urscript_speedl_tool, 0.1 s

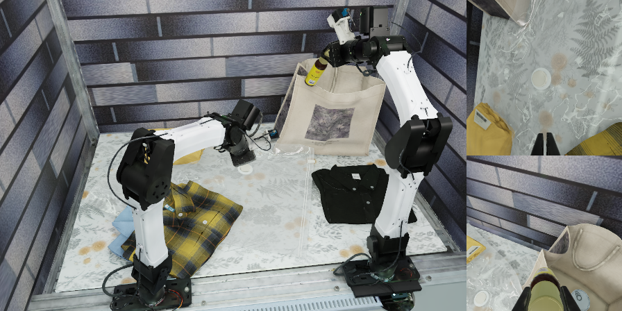R 278 439 1003, -42 41 81, 88 -5 48, 26. L 35 700 848, 21 79 57, 28 51 -81, 4. Camera 874, 0 64 77, 100 0 0

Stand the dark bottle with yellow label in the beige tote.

speedl(in_tool([0.006, 0.135, 0.041, -0.34, 0.09, 0.27]), a=5) # right
rq_move(255) # right
speedl(in_tool([0.011, 0.016, 0.050, 0.32, -0.40, 0.00]), a=5) # left
rq_move(255) # left
